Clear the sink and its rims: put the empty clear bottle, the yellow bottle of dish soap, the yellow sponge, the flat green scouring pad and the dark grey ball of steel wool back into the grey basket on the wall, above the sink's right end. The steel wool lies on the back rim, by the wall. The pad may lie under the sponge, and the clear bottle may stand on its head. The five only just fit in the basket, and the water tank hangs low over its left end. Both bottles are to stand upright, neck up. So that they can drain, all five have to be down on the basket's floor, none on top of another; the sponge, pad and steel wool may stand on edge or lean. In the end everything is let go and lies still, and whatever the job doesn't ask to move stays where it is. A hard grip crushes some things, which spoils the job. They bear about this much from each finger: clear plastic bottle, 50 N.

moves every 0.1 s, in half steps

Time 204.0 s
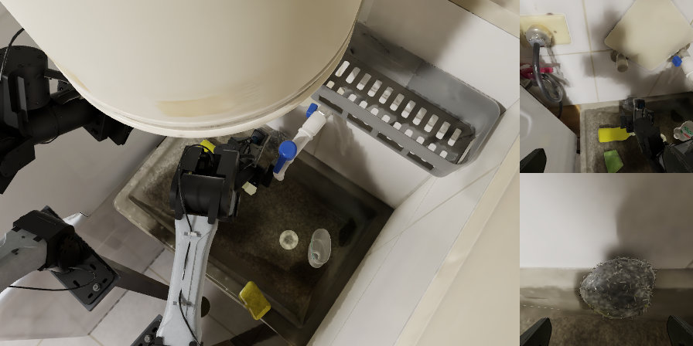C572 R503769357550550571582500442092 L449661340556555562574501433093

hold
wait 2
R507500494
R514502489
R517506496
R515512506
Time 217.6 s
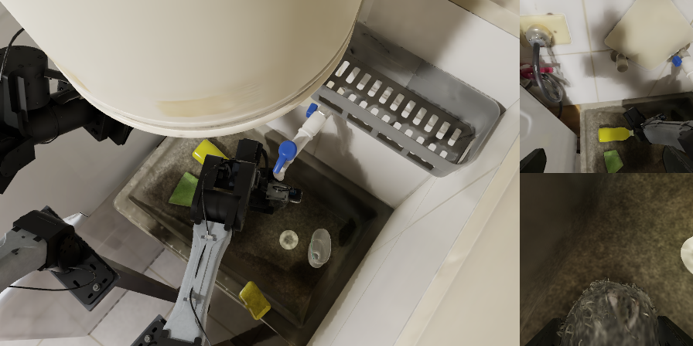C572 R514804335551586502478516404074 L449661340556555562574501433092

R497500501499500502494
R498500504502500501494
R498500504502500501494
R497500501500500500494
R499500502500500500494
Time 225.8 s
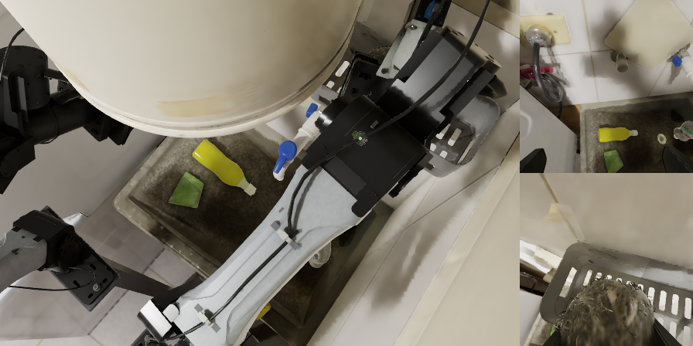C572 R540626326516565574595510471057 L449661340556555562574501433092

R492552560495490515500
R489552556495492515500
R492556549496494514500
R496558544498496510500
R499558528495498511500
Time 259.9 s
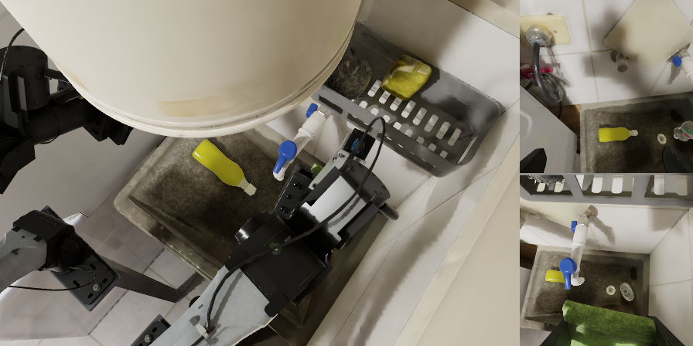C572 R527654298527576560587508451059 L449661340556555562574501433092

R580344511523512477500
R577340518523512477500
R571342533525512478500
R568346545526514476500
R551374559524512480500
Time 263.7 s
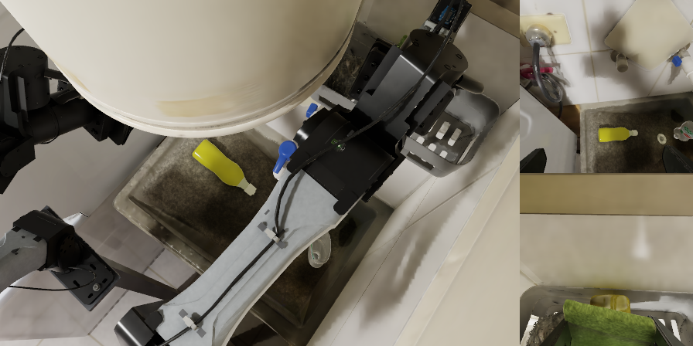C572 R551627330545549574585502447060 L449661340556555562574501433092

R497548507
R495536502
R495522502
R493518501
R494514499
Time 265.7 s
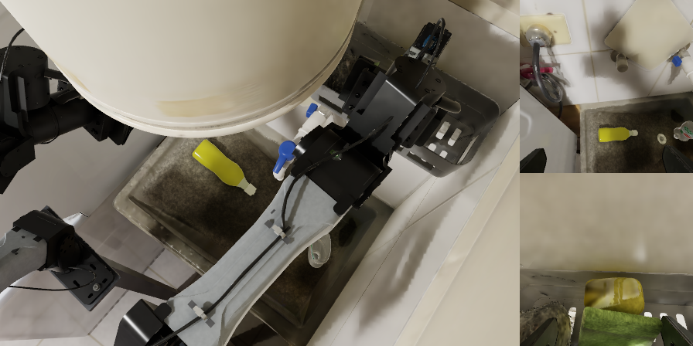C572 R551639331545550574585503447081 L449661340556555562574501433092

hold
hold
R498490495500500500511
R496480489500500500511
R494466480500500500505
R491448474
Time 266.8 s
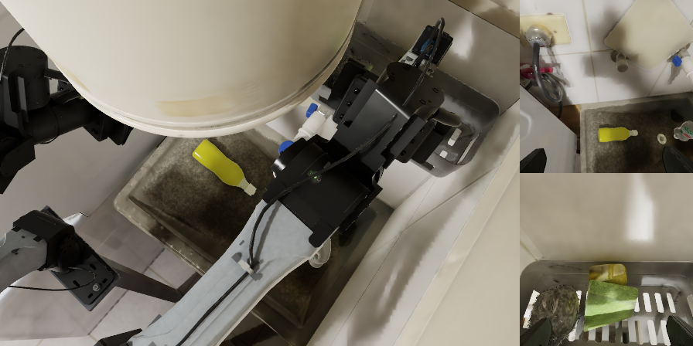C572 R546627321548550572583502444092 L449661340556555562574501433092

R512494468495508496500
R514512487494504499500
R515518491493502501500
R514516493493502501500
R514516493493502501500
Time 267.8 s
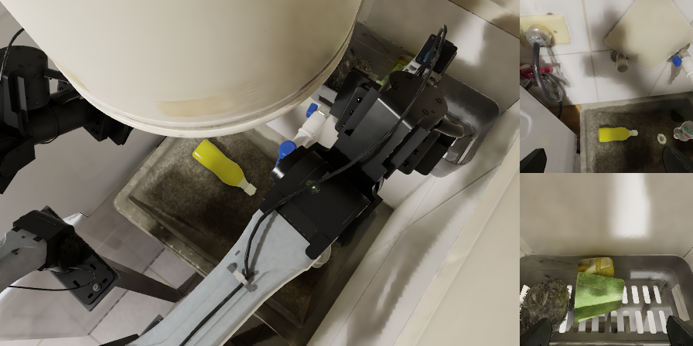C572 R548628318550552570581500442092 L449661340556555562574501433092

R502496501
R500494500
R500492500
R500492500
R500494500
R500496500
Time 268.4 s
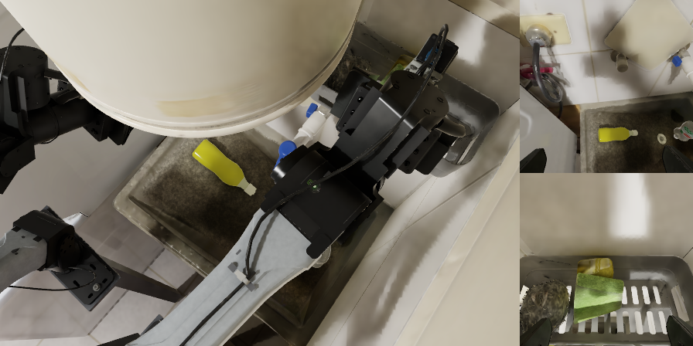C572 R548628318550551570581500442092 L449661340556555562574501433092

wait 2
R490500474503504499500
R478502449505508498500
R465518419506516496500
R454522404509522493500
R455552407509528493500
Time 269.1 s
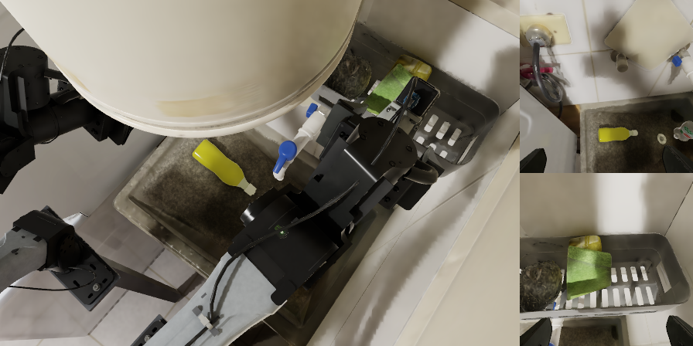C572 R543630306557547568577498436092 L449661340556555562574501433092

R462582416506532496500
R472622429501538503500
R477644438500540504500
R476656450501542507500
R473660456501544507500
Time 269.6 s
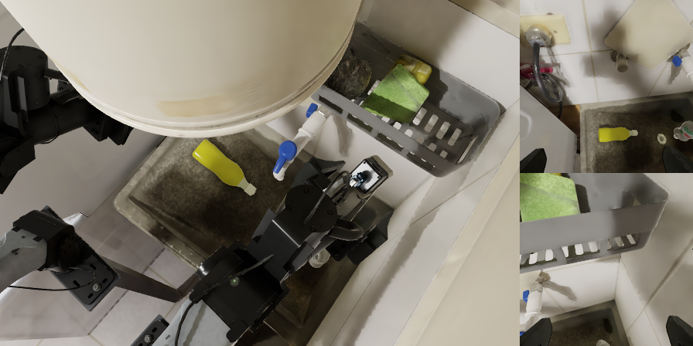C572 R537654294571544555561499421092 L449661340556555562574501433092

R473660462501546507500
R473662462502548505500
R471662461502548505500
R467672460500550509500
R462672457498546510500
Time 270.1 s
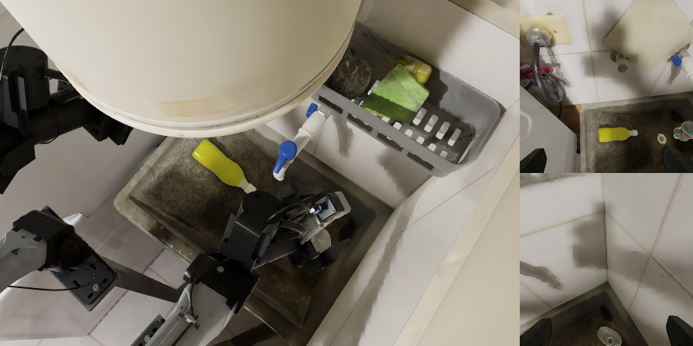C572 R531686292581545537541502409092 L449661340556555562574501433092

R457668458496544509500
R457650459495540507500
R458634462497538503500
R464618467499536497500
R467610470500532496500
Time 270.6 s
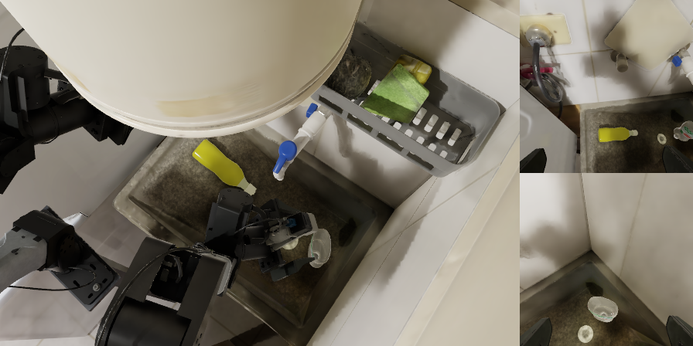C572 R522718289584552518523495403092 L449661340556555562574501433092

R472602484503530493500
R477594499509528489500
R480600506510528487500
R480606506509526484500
R483614508510526482500
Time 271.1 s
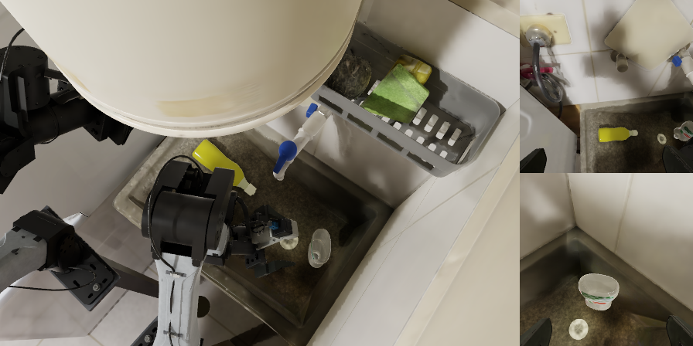C572 R517744292586550504509491401092 L449661340556555562574501433092

R487618510511524479500
R494622515514520478500
R499624517516516479500
R509610515513512480500
R517596512511508481500
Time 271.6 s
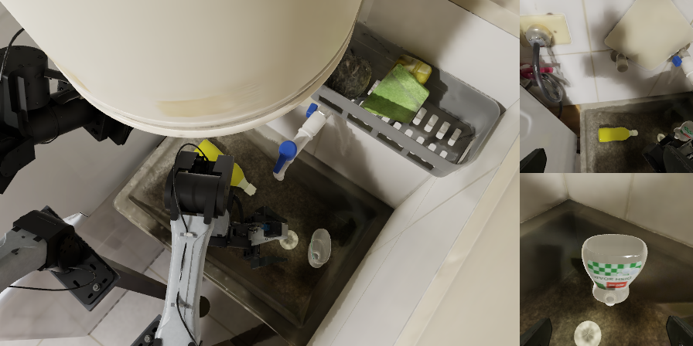C572 R517773299591542498499498400092 L449661340556555562574501433092

R530570502505506483500
R539552495502502486500
R549532473491504490500
R548524455481504494500
R528512460478502495500
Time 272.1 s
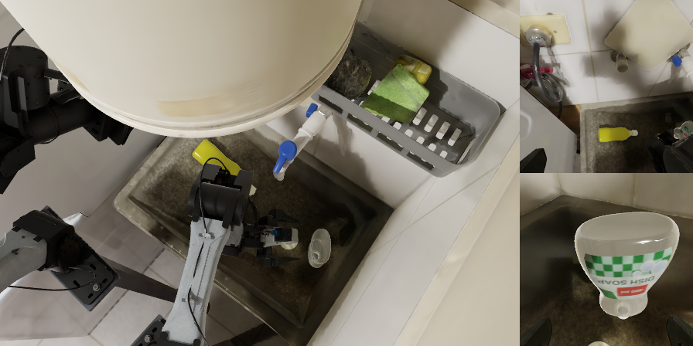C572 R525784299593537497495506400092 L449661340556555562574501433092

R508506471481500498500
R497500481486498498500
R496498485492498499500
R496500483493500497500
R495500482494500498500
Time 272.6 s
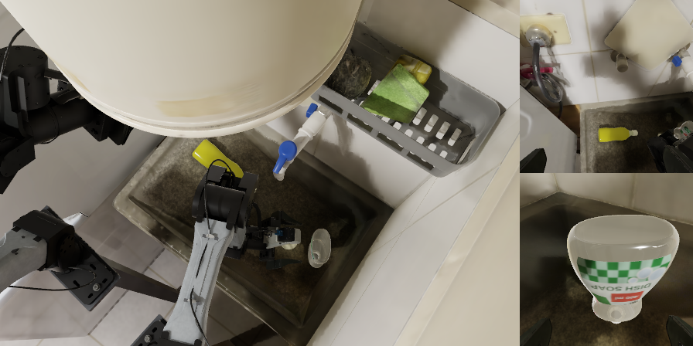C572 R526784299593537496496502400092 L449661340556555562574501433092

R495500482494500498500
R496500485
R498498488
R498500490
R498500495
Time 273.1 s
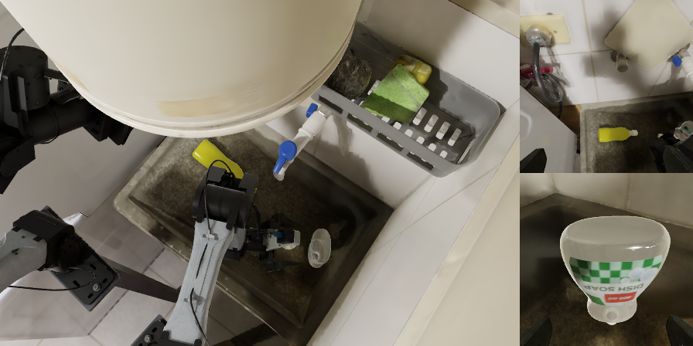C572 R526784297593536496495500400092 L449661340556555562574501433092

hold
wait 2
R510504498499504497500
R520508494498510495500
R534514491496508494500
R547514497500506496500
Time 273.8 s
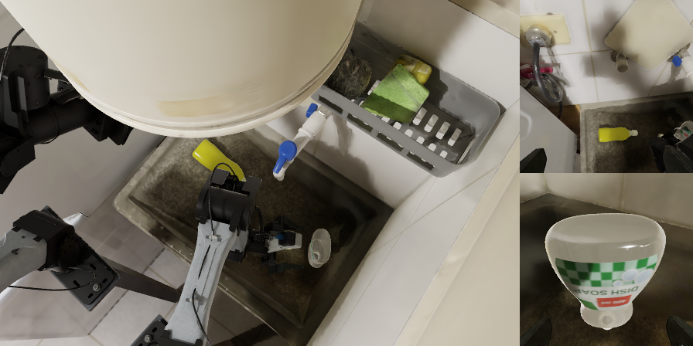C572 R529786295594534493492500400092 L449661340556555562574501433092

R554514495
R554516497493500501500
R547518503491496505500
R540520509493494506500
R525516513495492507500
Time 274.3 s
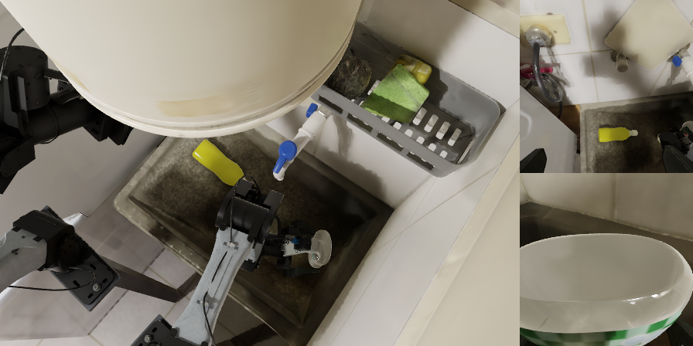C572 R538788293594531489489500401092 L449661340556555562574501433092

R513512514496494505500
R507508514498494506495
R506506516502496505495
R505506513503496503491
R505504513503496503491
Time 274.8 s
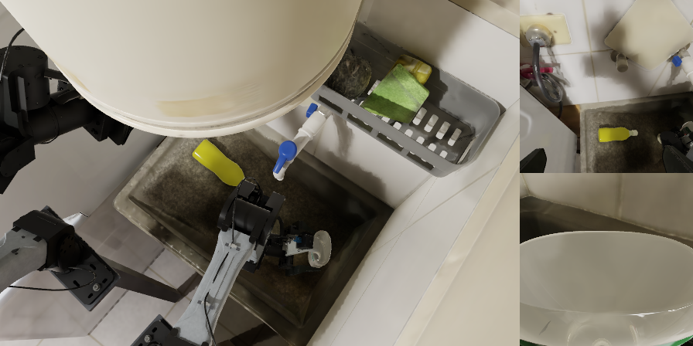C572 R539789293594532490490497401082 L449661340556555562574501433092

R506504511503496503491
R503502508503498503491
R502502505502500501491
R502500505502500501491
R502500505502500501491
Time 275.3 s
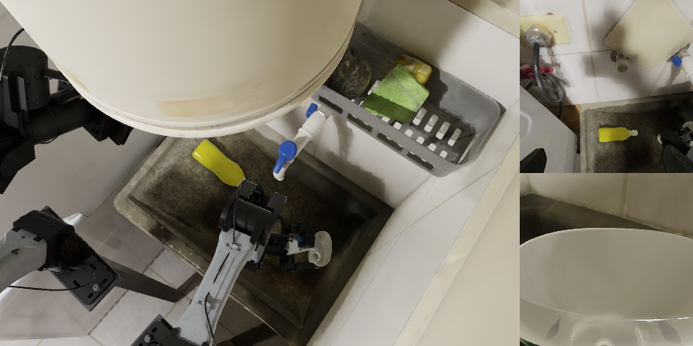C572 R540789294594533491491497400072 L449661340556555562574501433092

R500500504502500501491
R500500504502500501495
R500500504502500501495
R500500504502500501495
R498500504502498501506
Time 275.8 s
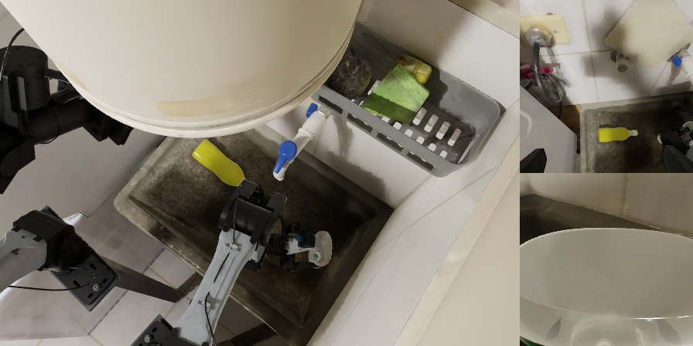C572 R540789294594533490491497400072 L449661340556555562574501433092

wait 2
R494490504
R489480504
R483462514499494502500
R478442525496490500500
R463442545480470502500
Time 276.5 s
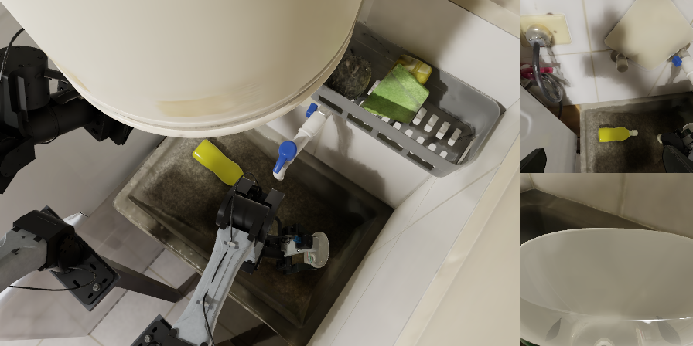C572 R536786294593537494496495400072 L449661340556555562574501433092

R449450557465450506500
R440468553448436510500
R437482545434428513500
R438492543432424512500
R438492547434420511500
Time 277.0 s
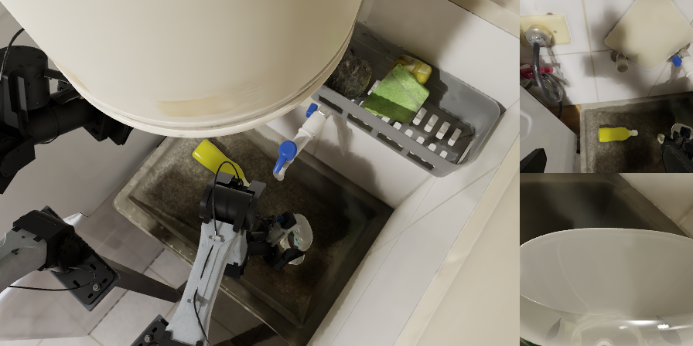C572 R524784301585549519537468413072 L449661340556555562574501433092

R439494550439418511500
R438496547439416511500
R437498545441414511500
R436500542443412510500
R433502539445412511500
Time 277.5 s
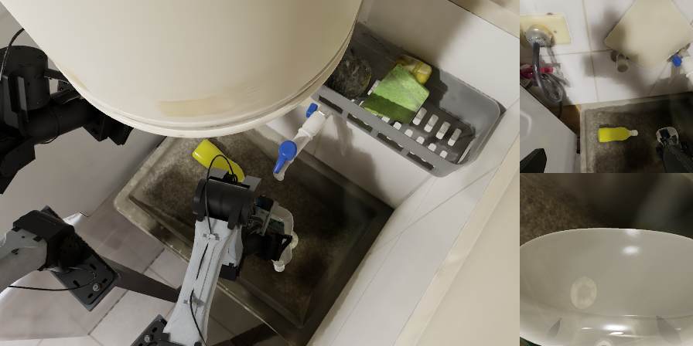C572 R512787306563570534577451459072 L449661340556555562574501433092

R433504534445410511500
R434502530449410513500
R438498532453408512500
R441498527455408513500
R443498526457408514500
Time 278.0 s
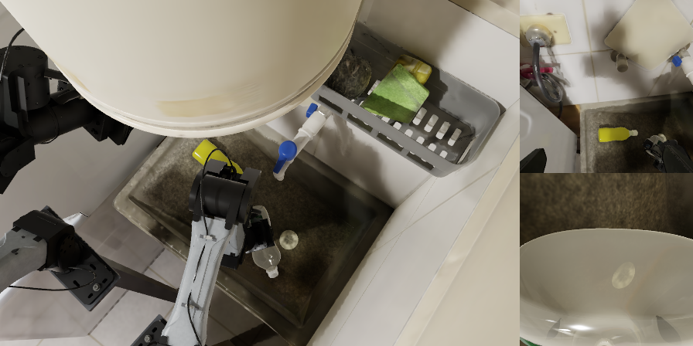C572 R499792305533590528589461523072 L449661340556555562574501433092

R448498525461408514500
R454496535467408516500
R458496536469406515500
R462498533471406516500
R476508551486424511500
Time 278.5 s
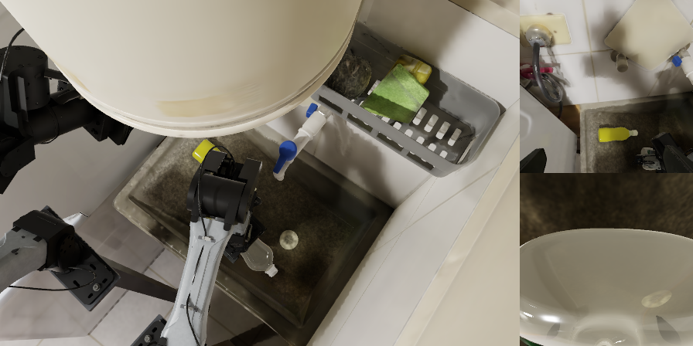C572 R490795304507599508567489573072 L449661340556555562574501433092

R490516568500442504500
R496528549506462502500
R491544505497476501500
R488550473491484500500
R489544476493488501500
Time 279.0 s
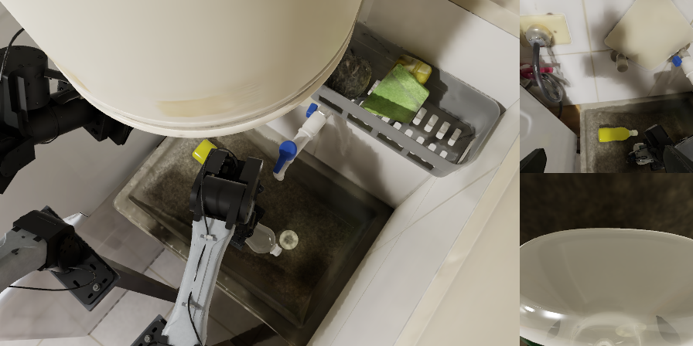C572 R490800313504599512554488583072 L449661340556555562574501433092

R493528486496490500500
R496516494498492499500
R496510494498492499519
R497508492496492498519
R495508491496492498511
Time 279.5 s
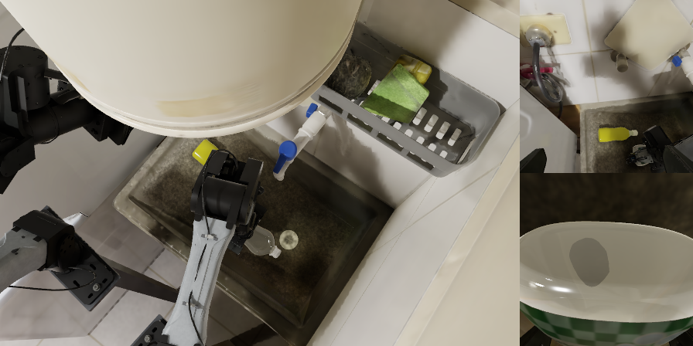C572 R489802313503599512553489584090 L449661340556555562574501433092

R495510491496494498500
R496508489496494498500
R496506489
R498502495
hold
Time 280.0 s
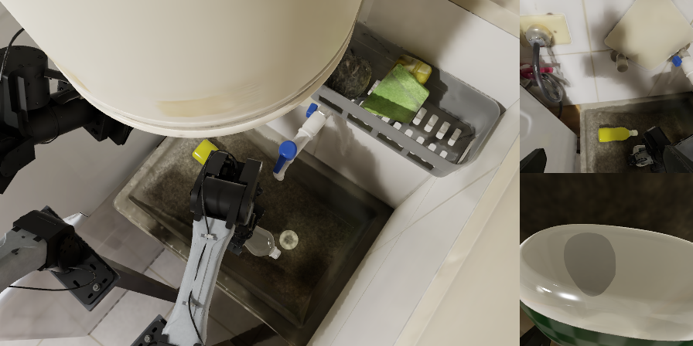C572 R489803312503599511551489586090 L449661340556555562574501433092

hold
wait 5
R500490496
R500478496
R499458493
R502436505
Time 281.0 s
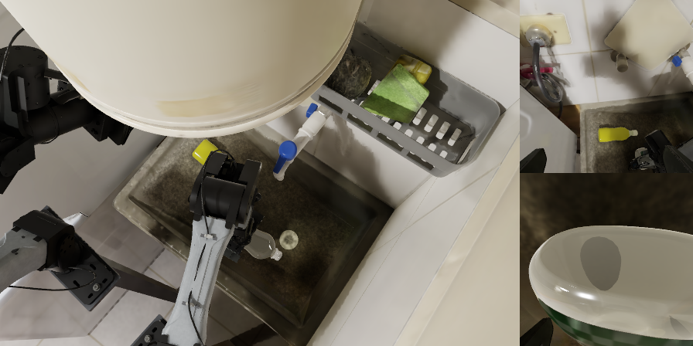C572 R487802306502600506551494586090 L449661340556555562574501433092

R503416519506518502500
R503406529509532504500
R502412516506566511500
R501422498501592518500
R501434487498612525500
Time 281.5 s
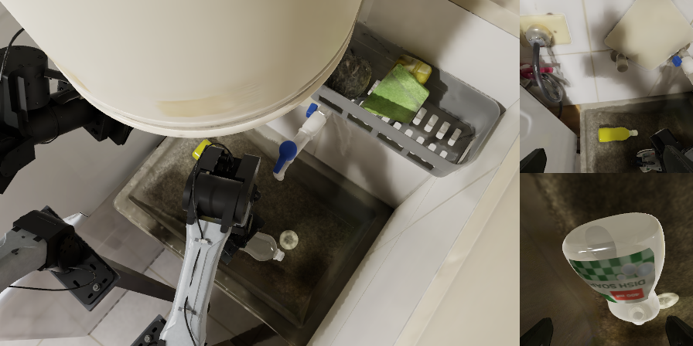C572 R486789302499600501573500568090 L449661340556555562574501433092

R504438486499622528500
R506444492499626528500
R504448495496626529500
R504456500494626530500
R507462503494628530500
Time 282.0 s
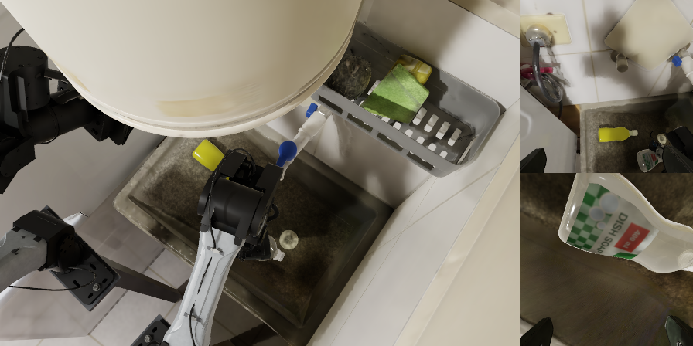C572 R487783293484599498599516499090 L449661340556555562574501433092

R512470512492628529500
R514474517489626530500
R519484528486626531500
R522492536486624531500
R525506543484624532500
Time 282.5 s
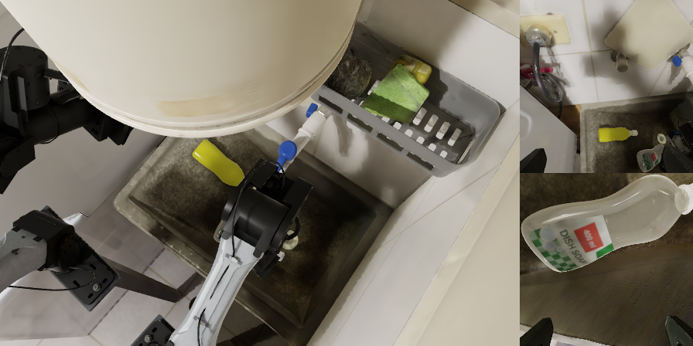C572 R490782294469595506566525429090 L449661340556555562574501433092

R521518533480624537500
R521526533476624540500
R525528539476624540500
R529530548476624540500
R532532551475624542500
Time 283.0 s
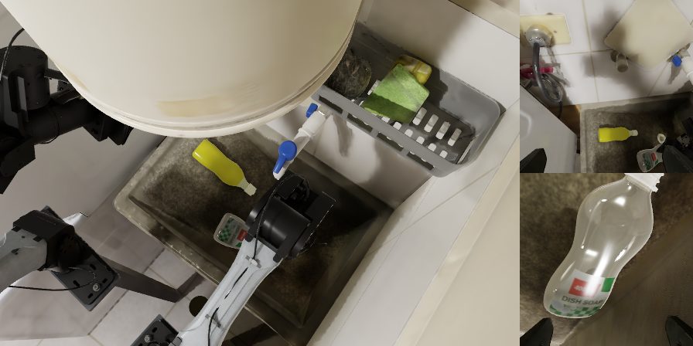C572 R495790298459589518495517402090 L449661340556555562574501433092

R532532547480610537500
R534532543484596532500
R525516533490564524500
R516502522495540515500
R514492519500522509500
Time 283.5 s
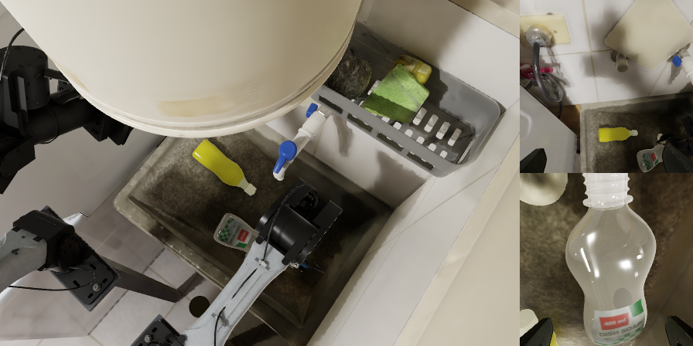C572 R498796303457586527451503413090 L449661340556555562574501433092

R513492516502514505500
R513492514505510504500
R511492514506508502500
R509494510504504502500
R508496508
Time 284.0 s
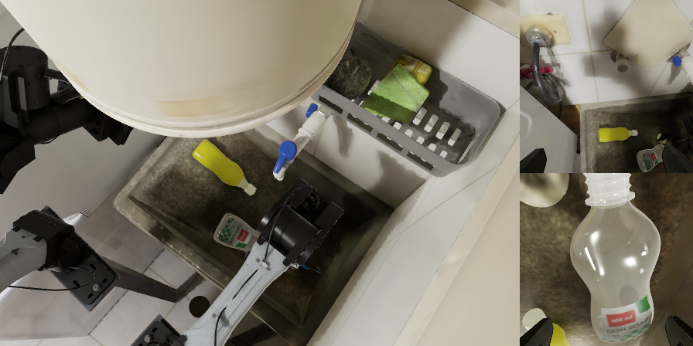C572 R499796304456585529447502415090 L449661340556555562574501433092

R506496507
R503496503
hold
hold
R501502492504494495500
R502506481510490491500
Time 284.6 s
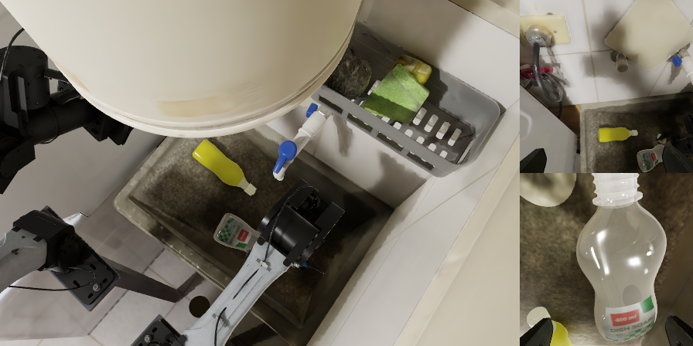C572 R500796305457585531447504415090 L449661340556555562574501433092

R499510471512484488500
R493512462511480490500
R488518473506482492500
R483524484502488494500
R473536493499492497500
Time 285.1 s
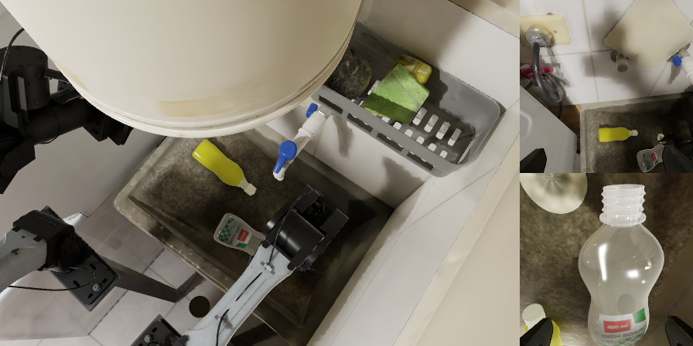C572 R500797302460585534453513413090 L449661340556555562574501433092

R470544498498494499500
R470546504
R470546509
R474540510
R475536507
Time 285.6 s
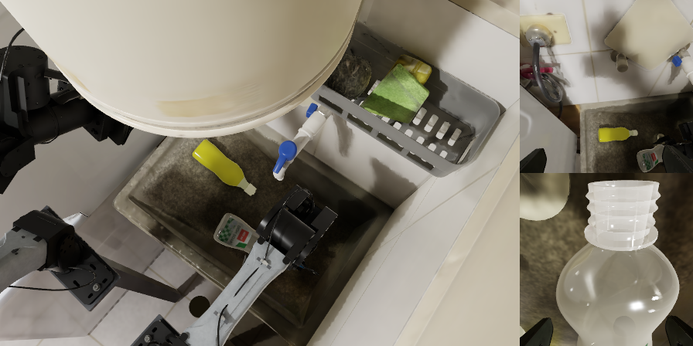C572 R497805304460585534455514412090 L449661340556555562574501433092

R481524503
R486516498
R489510495497498501495
R491510496498498499495
R489510495498498499491
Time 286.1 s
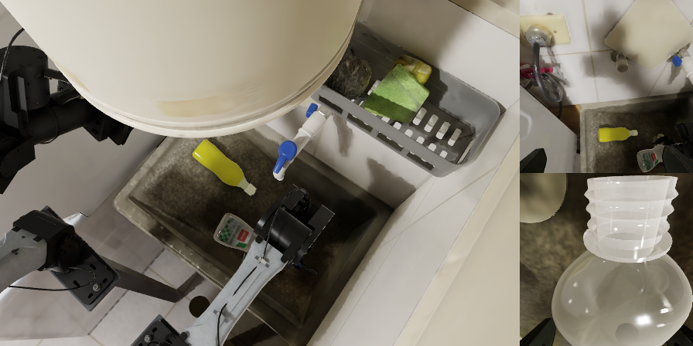C572 R496807305460585534454513412084 L449661340556555562574501433092

R488510493497498501491
R490508493497498501491
R494504498498498499491
R498502499498498499491
R500500500498500499491
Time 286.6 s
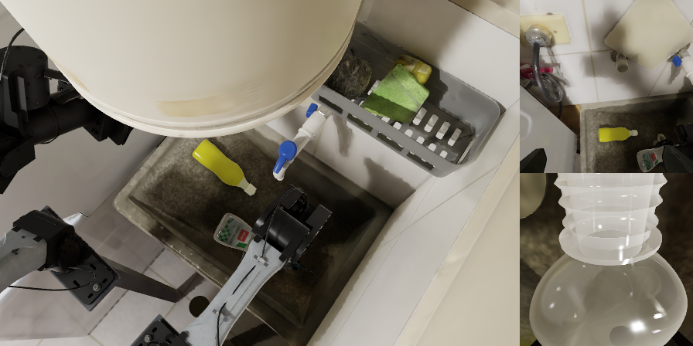C572 R494808304459585533455513412068 L449661340556555562574501433092

R503500499499500497491
R501500498498500499491
R501500498498500499491
R501500498500500500491
R501500498500500500495
